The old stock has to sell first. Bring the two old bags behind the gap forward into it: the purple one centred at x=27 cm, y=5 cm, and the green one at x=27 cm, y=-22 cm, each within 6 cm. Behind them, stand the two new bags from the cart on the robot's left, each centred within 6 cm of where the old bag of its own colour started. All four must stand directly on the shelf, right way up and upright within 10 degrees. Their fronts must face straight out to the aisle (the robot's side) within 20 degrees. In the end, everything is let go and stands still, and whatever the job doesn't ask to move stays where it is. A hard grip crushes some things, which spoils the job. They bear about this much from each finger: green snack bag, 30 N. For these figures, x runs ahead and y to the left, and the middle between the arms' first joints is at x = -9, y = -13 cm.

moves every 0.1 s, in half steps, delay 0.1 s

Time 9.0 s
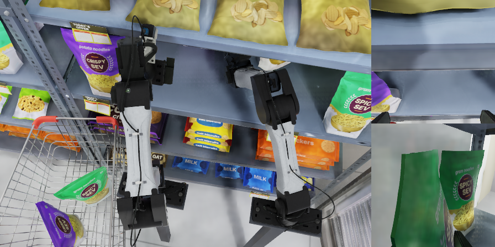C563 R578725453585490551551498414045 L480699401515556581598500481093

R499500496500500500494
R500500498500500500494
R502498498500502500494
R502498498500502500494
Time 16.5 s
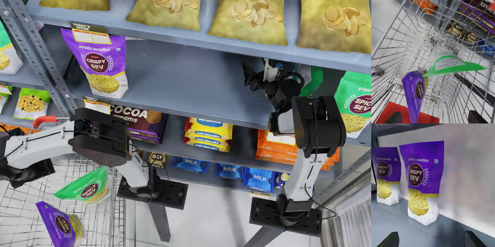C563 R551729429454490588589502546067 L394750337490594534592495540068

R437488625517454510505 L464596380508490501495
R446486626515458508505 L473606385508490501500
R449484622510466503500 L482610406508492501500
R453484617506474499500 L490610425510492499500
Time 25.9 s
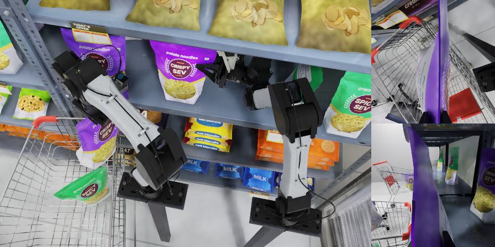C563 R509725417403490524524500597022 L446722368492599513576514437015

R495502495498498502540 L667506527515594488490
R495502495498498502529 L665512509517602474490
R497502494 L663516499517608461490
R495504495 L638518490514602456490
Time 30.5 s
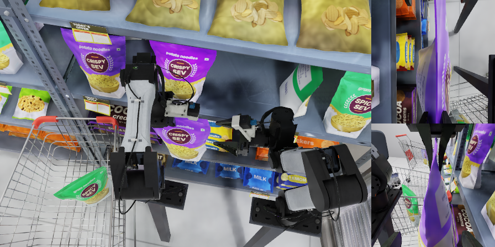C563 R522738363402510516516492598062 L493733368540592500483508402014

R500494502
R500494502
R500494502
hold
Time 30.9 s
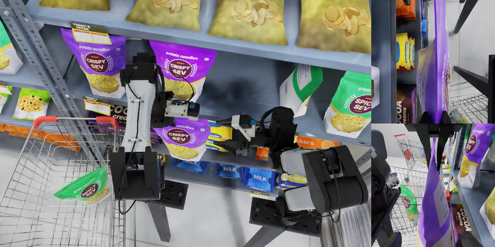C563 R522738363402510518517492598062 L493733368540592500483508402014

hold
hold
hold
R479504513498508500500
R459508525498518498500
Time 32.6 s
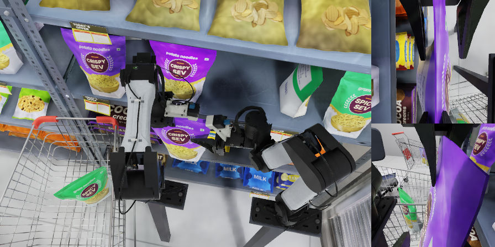C563 R505740364402511519518492598037 L493733368539592500483507402014

R497500494500496502473
R497500492500496500476
R497500492500496500476
R497498492502496500477
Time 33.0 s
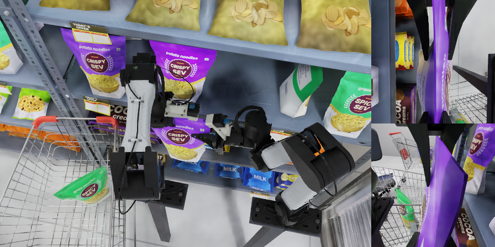C563 R505740365403511520519492598024 L493733368539592500483507402014

R497500492
R497498494
R499500494
R499500494
R499500494
R499500494
R499500494
R499498494
R499498494
R499498494
R499498492500494502490 L502500500500500498540
R499498490500494502490 L502500500500502498540
R517492488498498502490 L479494509506492501533
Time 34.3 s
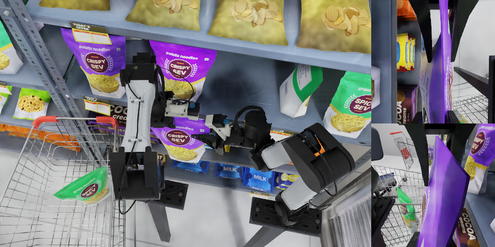C563 R505740364402511517516492598024 L494733369541591501483508402040

R540486497498508502490 L449492515509482507508
R577466502495522507490 L411484528512462515500
R604446509495534511490 L380480536515450524500
R616420525498552516490 L358484528512440531500
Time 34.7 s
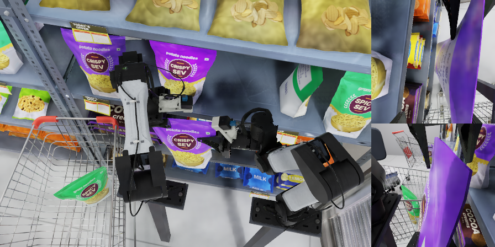C563 R512739362403513520520497598024 L488729373544589513499514401060

R617404543498564518490 L348490513505434536500
R618404555502578518490 L349496489494432535500
R623412565502590518490 L349500473488430534500
R600430556506578513490 L360502460482430531500
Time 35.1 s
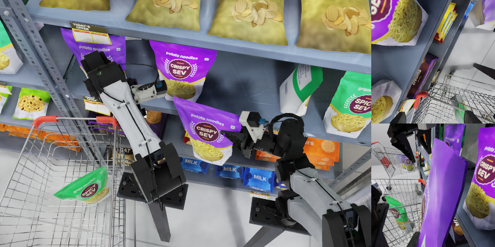C563 R528727363410508543543500590024 L467724379526590535533526409060

R578446544506562511490 L369504452479434527500
R557462539505546507490 L397508453478446521500
R545468539505536507490 L420510456480458515500
R537470538505532507490 L449514462481472510500
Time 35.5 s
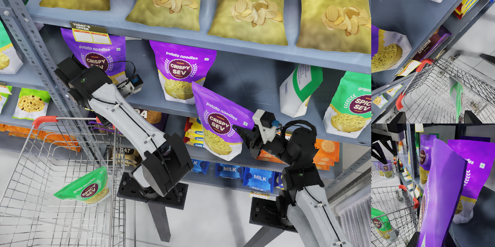C563 R535722364419505558558499581024 L450722376506592539556529423060

R535470538505530507490 L466516468483482508500
R535470536505528507490 L476516473483488508500
R533470534505528505490 L480518472483490506500
R530474530505526505490 L481518474483490506500
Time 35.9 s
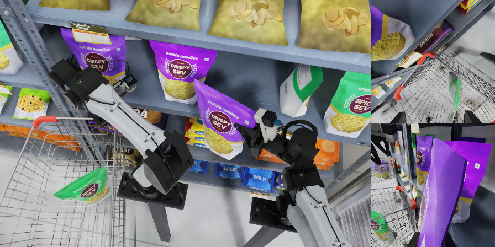C563 R536722365421504561561500579024 L447722375503592539560530426060

R523476525506520503490 L481516474483490506500
R519478520506516503490 L485516476485492506500
R512484515504510501490 L487514479487494506500
R505490507 L494510485490496503500
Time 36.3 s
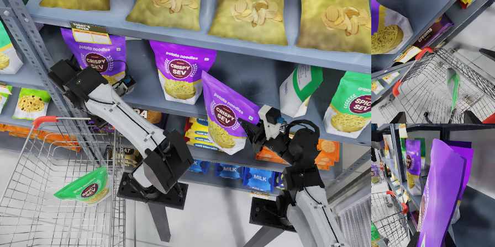C563 R539720368426502567567500574023 L445722373500593536561528426060

R502492504 L499508490494498501500
L501508494
L503506496
L506506497
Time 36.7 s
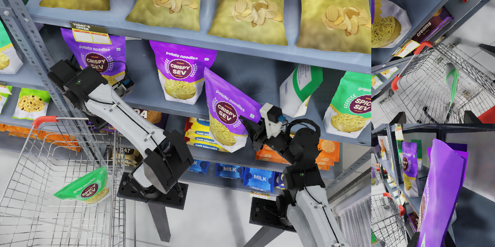C563 R540719369427501569569500573023 L443723372497594533562528427060

L506506499
L504504499
hold
hold
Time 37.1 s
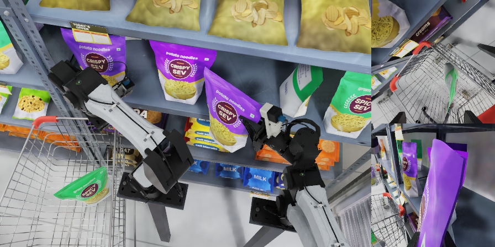C563 R540719369428501569569500572023 L444723372498595532562527426060

hold
R510500503500502500490 L491506495499470494500
R521500507500508500490 L480510488497442490500
R548500528500520500490 L467516482496412486500
R568498542502530502490 L455516478498394486500
R582500576502542502490 L450516472500384488500
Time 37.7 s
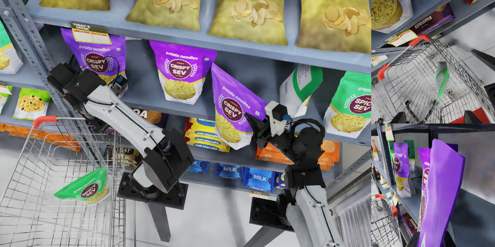C563 R546718372434500575575499566023 L441726370495595530581521446060

R587506600500550502490 L446514471500380488500
R560518623495544505490 L446508469503380492500
R535524633493540505490 L443506465505380493500
R495524634494524503490 L443508463507380493500
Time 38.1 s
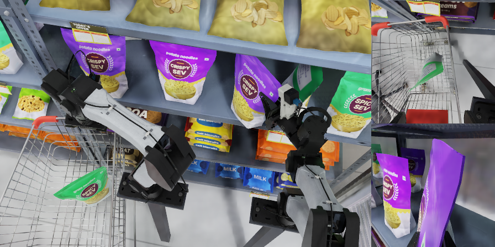C563 R557718390451497587587498549023 L434728366484596524599516500060

R464520626496512502490 L441508461507380493500
R447516620498502502490 L445518461509380493500
R440514615498496502490 L445526461509380495500
R436510613498490502490 L450538458509380495500
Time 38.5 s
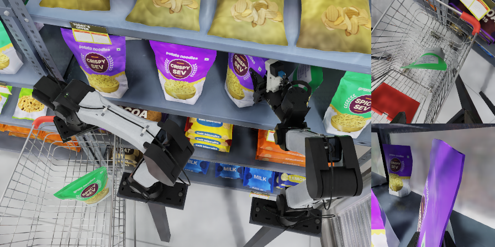C563 R550721412454499589589499546023 L425730361476596516582511556060

R434506611500484502490 L450546456509380495500
R429502610500480502490 L453554452511380494500
R425502608500476500490 L455558451511380494500
R412504600498474500490 L459568449510380497500
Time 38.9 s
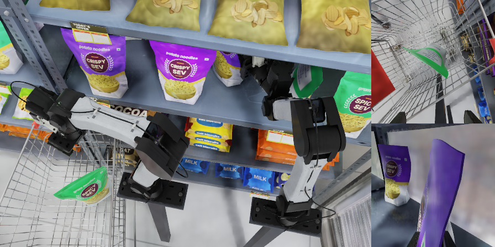C563 R541722435448498586586499552023 L418738355474596507537504593060

R403504593496474501490 L459576451510380497500
R396504582496476501490 L465602446506386497500
R393502574498478500490 L467620446504390498500
R403500559498480502490 L480634452499414494500
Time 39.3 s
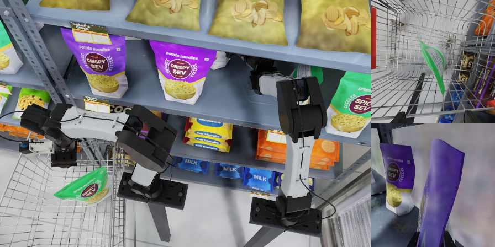C563 R527723454439499579579499561023 L411753348475597497480498598060

R413500545498484502490 L487634459497436492500
R435502529498488500490 L494606471495462495500
R450500519498490500490 L497582478493480495500
R467504506498494500490 L496542486494492499500
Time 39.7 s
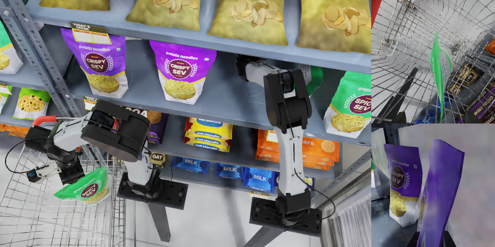C563 R516723463434498575575499566023 L409775343482598492452499588060

R478506499 L494518489494496501500
R483516492 L493502489494496503500
R483522492 L491500491494496503500
R483526492 L491500491494496503500
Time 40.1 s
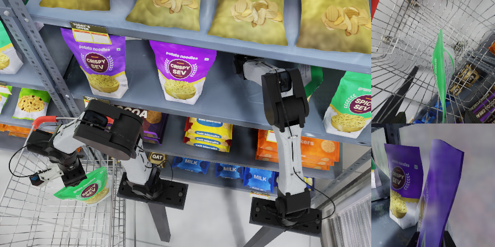C563 R514723464433498574574499567023 L409778343483598491450500587060

R483530492496496499490 L491500491494498503500
R485530492494496499540 L491500493497498504500
R485528492494496499540 L491498495
R485532490492496499528 L496498497
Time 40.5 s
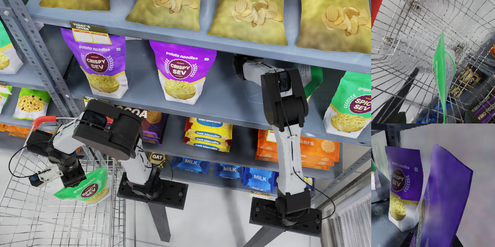C563 R514721465433494574574497567047 L409779342482598489450500586060

R484552488485496496500
R484558488483496496500
R484558488483496496500
R487556490483496496500
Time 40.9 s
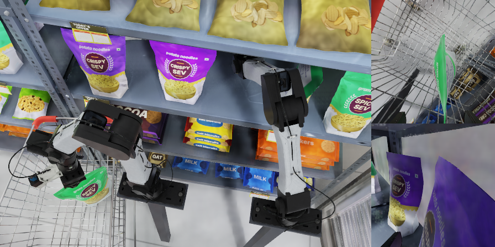C563 R514720465433492574574496567062 L408779342482598489449501586060

R491554491485498496500
R495542495490498497500
R495534495492498497500
R496526497494498499500
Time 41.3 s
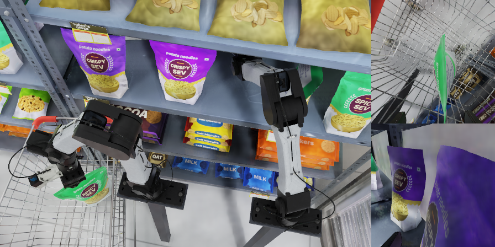C563 R513723464433496574574498567062 L408779342482598489449501586060

R496522497
R496516499
R496512499
R496510499
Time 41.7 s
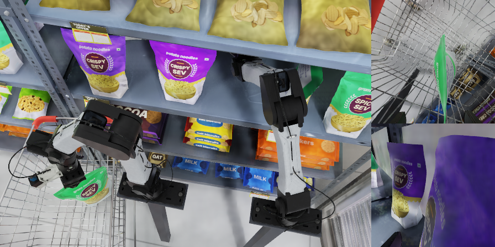C563 R513725463432497574574499568062 L408779342482598489449501586060

R498506498
hold
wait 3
R510498483 L501520508500496500495
R520498467500496500500 L502542514502490502495
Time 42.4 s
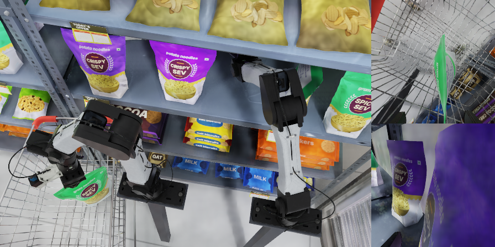C563 R513727463432498574574499568062 L408778342481598489449500586059

R536494467500498500507 L512570519502490498494
R547464476504498501507 L525588519499490494494
R566434508512510502500 L525592521499494494494
R583412538519522504500 L525592519499494494494
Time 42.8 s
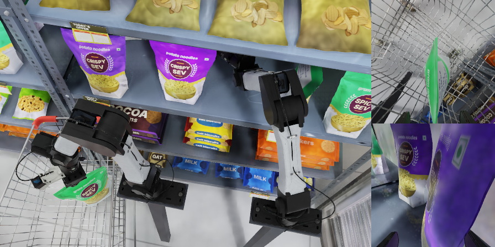C563 R514738457430506571571504570068 L406789345478597490445495583051

R600404556518540502500 L524590517497496492494
R605404565518554500500 L524590515497498492494
R602402570518562498500 L524576511495502493494
R598394574518566498500 L523562507495502493494
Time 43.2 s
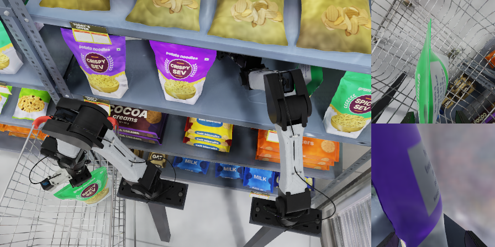C563 R524740462439509579579505560068 L406803348478597491443495582042

R578392571520558497495 L519538504495502495494
R555392566520546497495 L514520502496502497494
R543398549520532499494 L508508503496502499494
R532414532520522499500 L508506503498502498494
